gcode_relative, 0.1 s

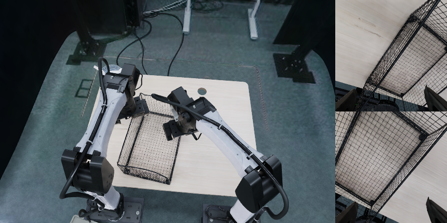R 292 8 163, 14 18 -97, 44 -89 -10, 91. L 320 193 200, 9 0 -100, 42 -91 4, 90. Camera -34 32 910, 48 3 -87, 8 -100 1

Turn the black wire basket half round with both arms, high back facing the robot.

T1 G91 G1 X-10.1 Y1.5 Z-1.8 A-0.9 B1.3 C-3.7 S91.5
T2 G91 G1 X12.0 Y0.4 Z-2.6 A0.5 B-0.1 C-3.7 S91.8
